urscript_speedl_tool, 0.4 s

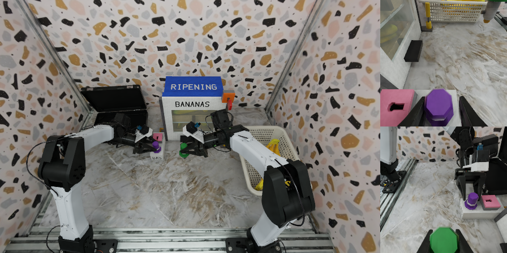R -17 590 378, -92 39 -6, -3 7 100, 29. L -161 697 457, 91 42 -1, 1 -4 -100, 43. Camera 795, 1 77 64, 100 -1 0

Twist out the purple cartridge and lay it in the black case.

speedl(in_tool([0.000, 0.000, 0.000, 0.00, 0.00, 0.00]), a=5) # right
rq_move(255) # right
speedl(in_tool([-0.001, 0.002, 0.015, 0.01, -0.01, -0.01]), a=5) # left
rq_move(154) # left
